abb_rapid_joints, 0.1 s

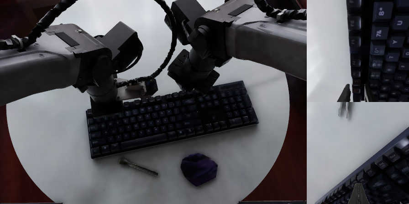R joints 34 111 81 -53 -3 72, 313 -85 61, 7 12 -99, -60 -79 -14, 2. L joints -40 106 72 -53 -3 39, 267 99 49, 7 1 -100, -98 -20 -7, 23. Camera 65 -1 555, 38 -1 -92, -1 -100 1
T_ROB_R: MoveAbsJ [34.2,110.7,80.6,-52.7,-3.3,71.7], vmax, fine, tool0;
T_ROB_R: g_MoveTo 1.7;
T_ROB_L: MoveAbsJ [-39.8,105.9,71.7,-53.1,-2.7,38.8], vmax, fine, tool0;
T_ROB_L: g_MoveTo 22.8;

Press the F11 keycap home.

T_ROB_R: MoveAbsJ [34.1,110.8,80.6,-52.8,-3.5,71.7], vmax, fine, tool0;
T_ROB_R: g_MoveTo 2.0;
T_ROB_L: g_MoveTo 22.6;
